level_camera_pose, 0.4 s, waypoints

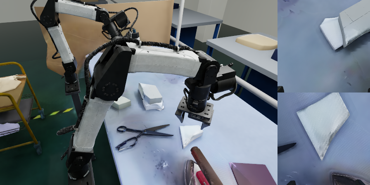R 191 451 434, 8 99 11, 89 -2 -46, 66. L -55 393 882, 52 82 -26, -34 -8 -94, 94. Camera 570, 0 59 81, 100 0 0
R548613358508599511589498454066 L486598471552582474466492406094

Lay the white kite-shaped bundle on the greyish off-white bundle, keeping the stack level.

R547615359504599511590501456066 L478588484572564474499463407094
